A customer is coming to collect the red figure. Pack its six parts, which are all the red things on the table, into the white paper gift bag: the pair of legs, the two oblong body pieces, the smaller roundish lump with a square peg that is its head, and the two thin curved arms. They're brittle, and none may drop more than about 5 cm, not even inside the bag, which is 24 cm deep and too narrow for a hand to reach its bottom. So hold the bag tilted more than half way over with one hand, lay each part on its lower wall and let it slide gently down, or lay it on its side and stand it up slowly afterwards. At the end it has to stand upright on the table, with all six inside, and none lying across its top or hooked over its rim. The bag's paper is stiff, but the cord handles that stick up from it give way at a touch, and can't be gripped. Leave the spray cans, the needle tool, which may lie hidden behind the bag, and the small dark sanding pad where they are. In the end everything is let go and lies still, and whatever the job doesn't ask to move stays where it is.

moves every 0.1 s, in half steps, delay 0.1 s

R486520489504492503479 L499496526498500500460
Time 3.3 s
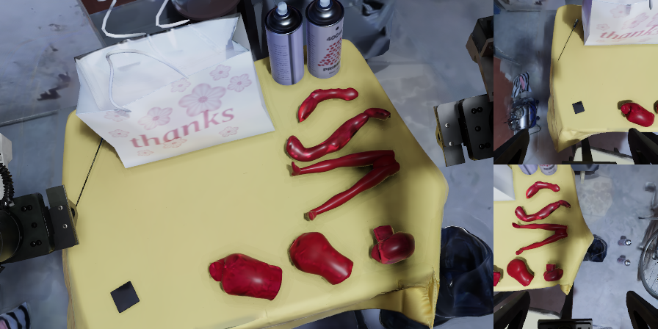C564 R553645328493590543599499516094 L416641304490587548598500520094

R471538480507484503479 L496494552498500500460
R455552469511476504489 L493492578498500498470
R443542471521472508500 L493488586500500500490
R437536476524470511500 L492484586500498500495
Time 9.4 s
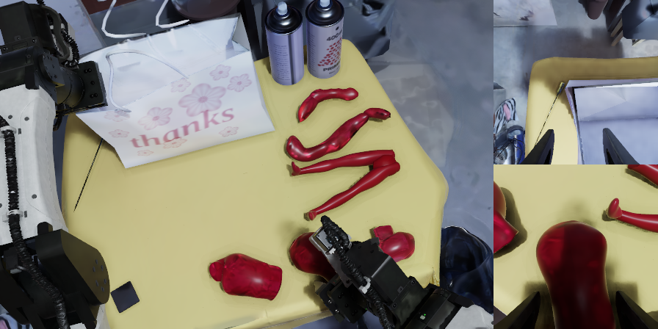C564 R508714304456574550574500567074 L412671371494587548598497518046

hold
R500500500500500498460 L500498498500500500460
R500498500500500500460 L500498498500500500460
R500500500500500500460 L500498498500500500476
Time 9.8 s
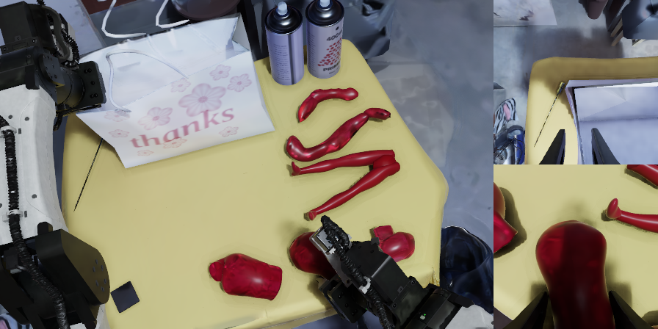C564 R508714304456574550575500567060 L412671371493587549598498518016

R498500500500500500460 L499498496500500500494
R498500500500500500460 L498498498500500500495
L498498498500498500495
R501478496 L498490491
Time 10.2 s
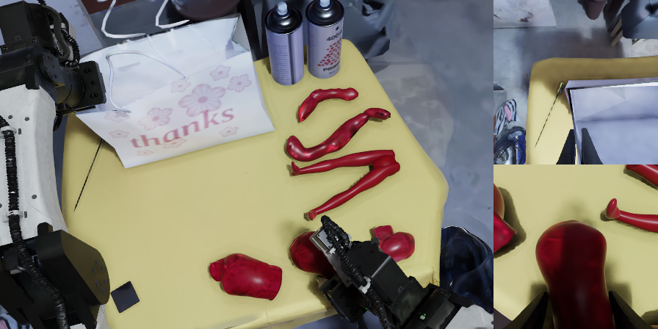C564 R508714304456574550575499566060 L412671371494587549599498516006

R503458494 L496484487498498500495
R503458496 L496484487
R505426495 L496462479
R511408488 L495440471
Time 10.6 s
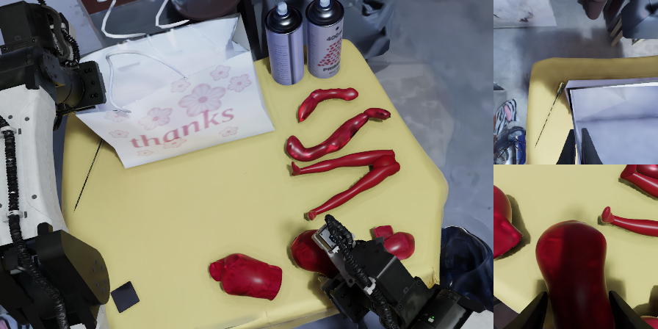C564 R509710303455574551575499566060 L412671371493587548599498517006

R511422488 L497442473
R508456489495500495490 L501454484
R513502486490500490490 L506474491
R511508488492500490490 L505478493503502494495
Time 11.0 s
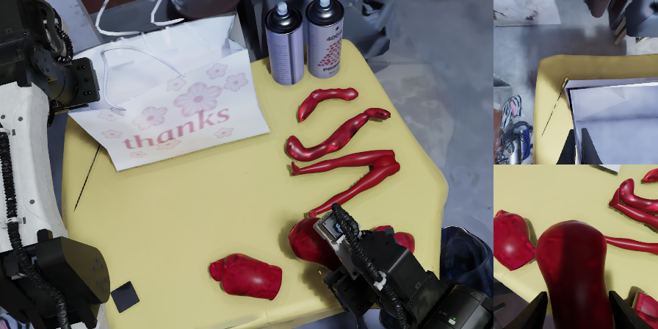C564 R509698303454571553575499566060 L411666367491588546598501518006

R503498494 L504476499505502495495
R498492500 L504474503507502495495
R496488501 L506474503507502495495
R493488503 L505482505507502495495
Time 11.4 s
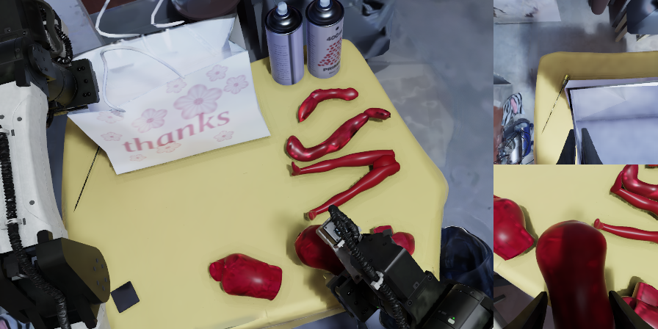C564 R511700302457575550575499566060 L411665367491588546598501518006

R496492501 L506492503503502494495
R498496502 L504496501503502494495
L502496500
hold
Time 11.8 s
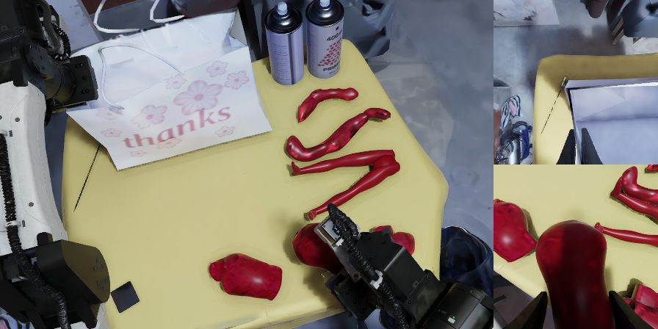C564 R510699302456574551575498566060 L412664367492588547598499518006

hold
hold
hold
hold
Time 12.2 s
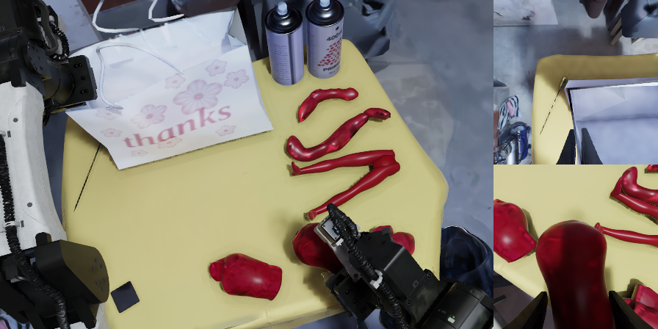C564 R510699302456574551575498566060 L412664367493588547598498517006

hold
L500492502
L500488502
L500488502
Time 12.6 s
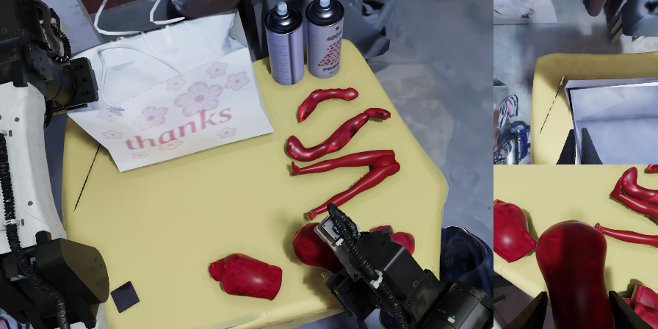C564 R510698302456574551575498566060 L412665367494588546598498517006

L500486500
L500488498
L500488498
R494488511495498503490 L502478488507498507495
R488474522491498506490 L506466479514496513495
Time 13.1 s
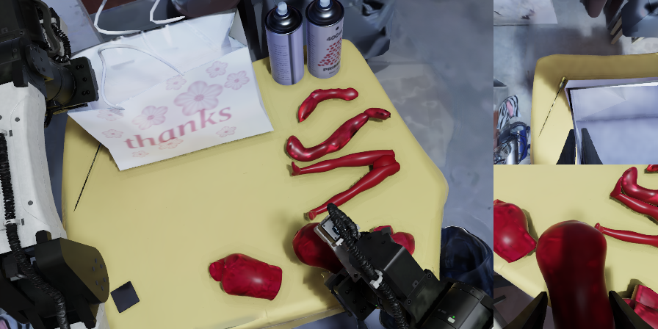C564 R510698302457574551575499566060 L412665367494588547598498517006

R478456539482496511490 L511450463522490523495
R469444543477490514490 L509432463532486533495
R465442542475484513490 L512426470541482539495
R465446536475480513490 L510428480545480539495
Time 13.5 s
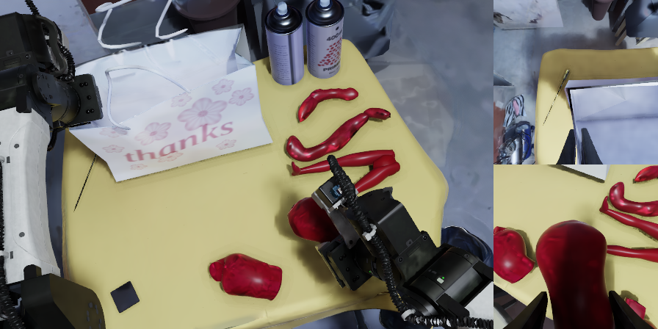C564 R508691312456576547578507562060 L415662358486584552598504519006

R473468511482480509490 L496446497537482530495
R474470509480480508490 L490454498535478529495
R475470512478482508490 L491458494537476532495
R480476510481486504490 L489468492529476528495
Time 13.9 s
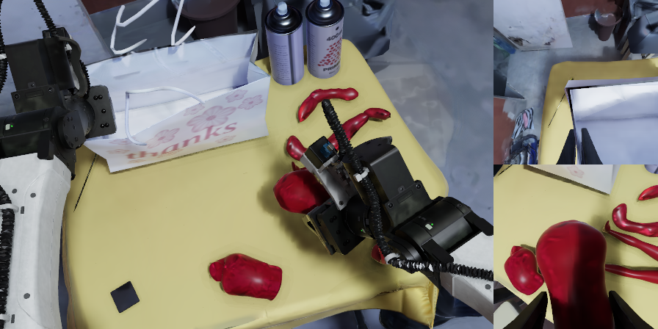C564 R504682319450577540575516564060 L419656353475573563597513522006

R479466516484486507490 L498458487535478529495
R477466514482486507490 L500450488543476533495
R482476511483488505490 L496458491535476527495
R480470517485488505490 L496458489537474530495
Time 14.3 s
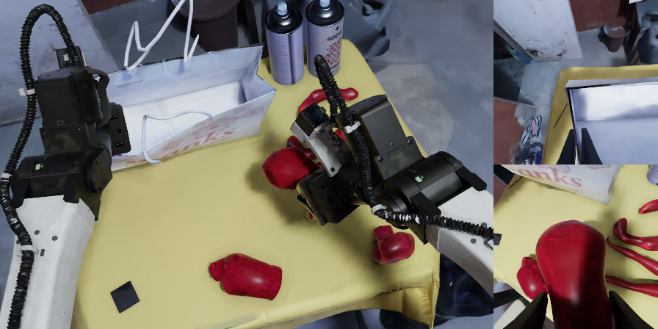C564 R500674326447577535574522564060 L422655347465563570594521527006

R479468516483486505490 L494464491541472532495
R483476513485488503490 L488468488535472529495
R480470517485488503490 L493468484537470532495
R480470517483488503490 L493472484540468534495
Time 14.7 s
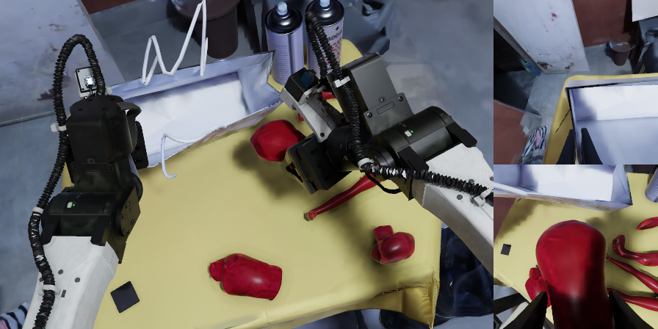C564 R497667333444577532573526564060 L426654344458550576591527533006

R483478513485488501490 L489474486535470529495
R485478513487490502490 L487474481533470531495
R487484506485490501490 L485476483533468531495
R484480511487490502490 L486480477533468531495
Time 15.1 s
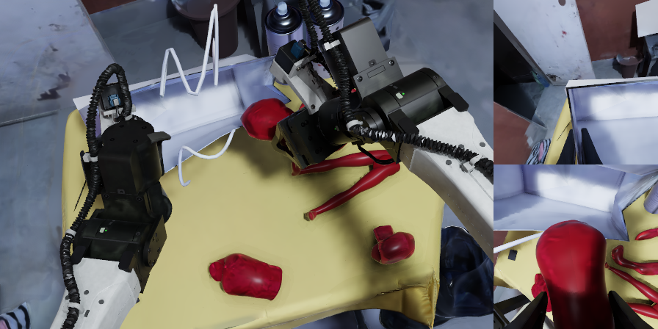C564 R494660339443577530572528564060 L429654342451535580586531540006

R489492504489490502490 L483474480526470523495
R493498497488490500490 L481474482522470521495
R493500497488492500490 L479478482521470518495
R492498500490492500490 L481484482521472516495
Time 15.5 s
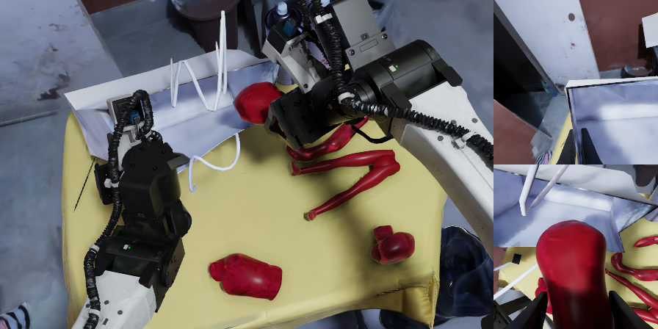C564 R492656343443577529571529564060 L431654340445523580582535546006

R492500498492492500490 L487484485522474514495
R494502497490492500490 L488484488520476512495
R494504497490492500490 L490486490520476510495
R492504498492492500490 L492488490519478508495
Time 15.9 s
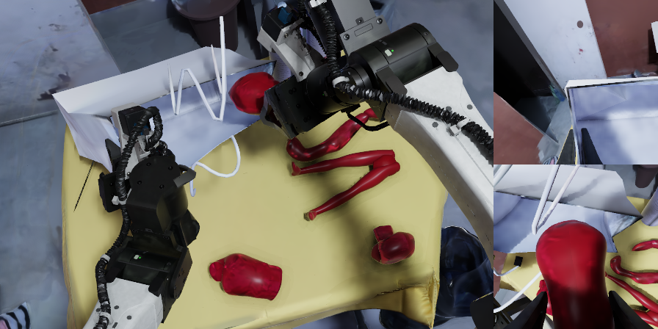C564 R491653345443577529571529564060 L431654338441515579577538551006

R494506497492492500490 L493494493519480508495
R495508495492492500490 L491496492515480505495
R495510493492492500490 L491496494514482503495
R498514489492492500490 L491494496512482500495
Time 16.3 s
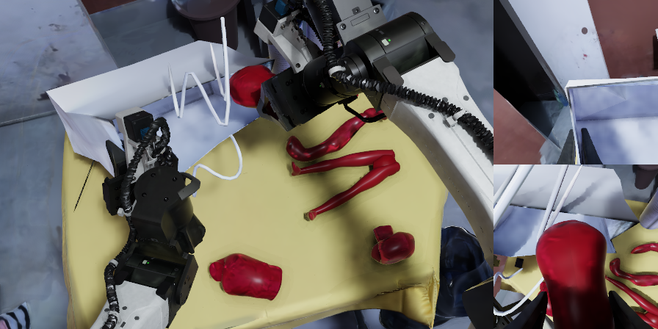C564 R491651347443577529571529564060 L431654337439509579575539554006

R498516489492492500490 L491496496510484500495
R498516489492492500490 L493500497508484500495
R498516489492492500490 L493502497506484499495
R498514491492492500490 L491502496506486499495
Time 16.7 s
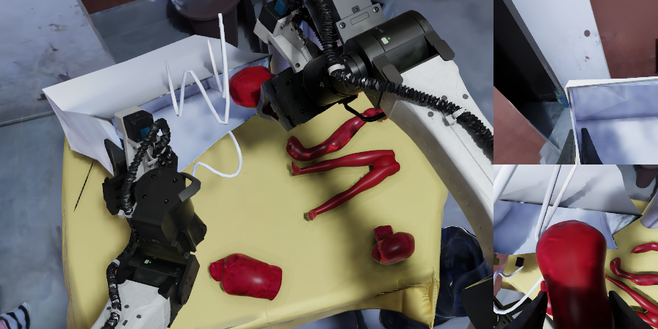C564 R491652346443577527571530564060 L431653337438507578574538556006

R497508493496494501490 L491496494506488499495
R497502493 L491492494506490499495
R499498496 L495492495504494499495
hold
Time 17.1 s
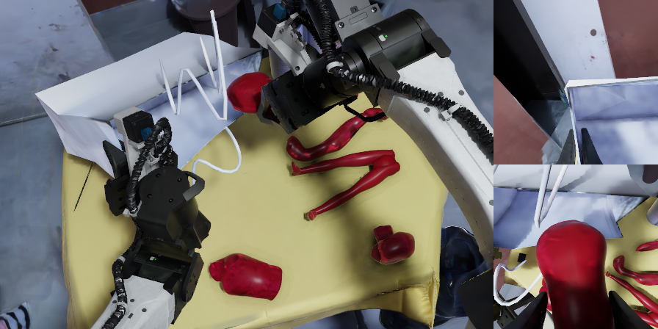C564 R490653346442578523569532565060 L430653337433505574571536561006

hold
L502502502
L504502503
L504502503
L502502502
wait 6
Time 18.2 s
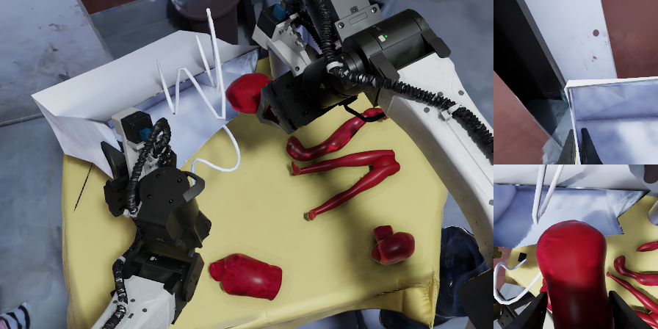C564 R490653345442578523569532565060 L430653336432505574570536562006

hold
R500496500
R500496500
R500496500
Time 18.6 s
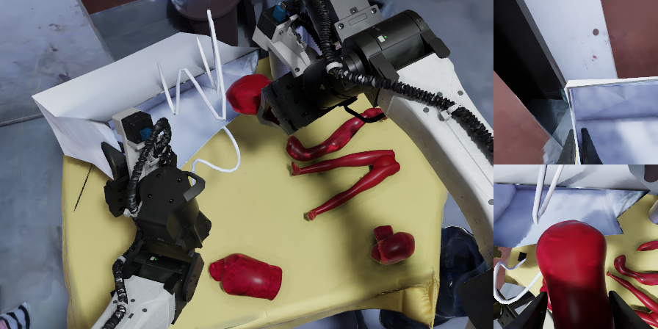C564 R490654345442578523569532565060 L430653336432505574570537561006

R500494500
R500496502
hold
hold
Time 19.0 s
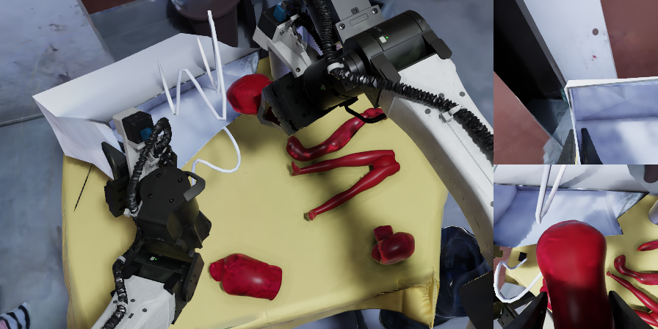C564 R490653345442578523569532565060 L430653336433505574570537561006

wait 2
R494502509499494504490
R489504516498486508490
R468518530497480514490
R445534542497476516490
R426554547496480511490
R418562545497484507490
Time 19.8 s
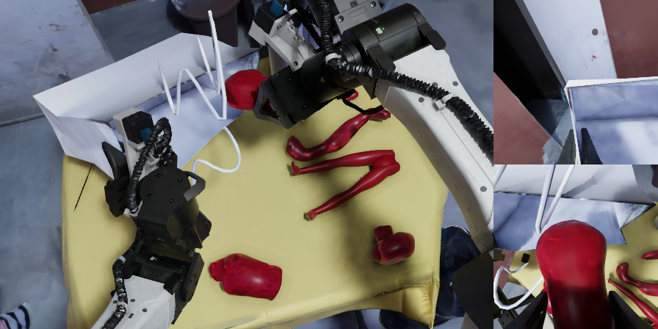C564 R488655349437575519564536569059 L430653336433505574570537561006

R433542532501490506490
R432532527503492507490
R437528529503494507490
R439540533499496506490
